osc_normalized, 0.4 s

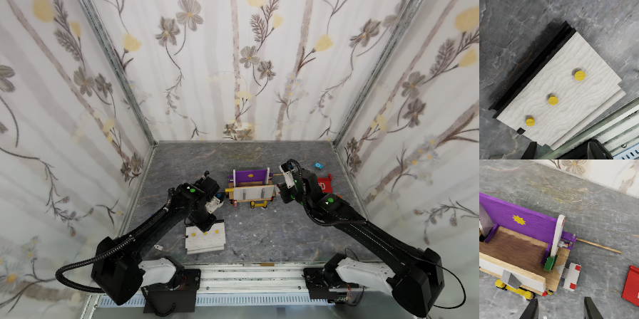R 307 -130 211, 74 28 -61, 41 -91 9, 35. L 169 188 129, 0 -6 -100, -63 -77 5, 39. Camera -127 63 893, 64 -2 -77, -1 -100 1

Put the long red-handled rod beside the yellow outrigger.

[0.437, -0.291, 0.019, -0.167, 0.129, 0.548, 0.25, 0.006, -0.006, 0.002, -0.008, -0.007, -0.003, 0.15]
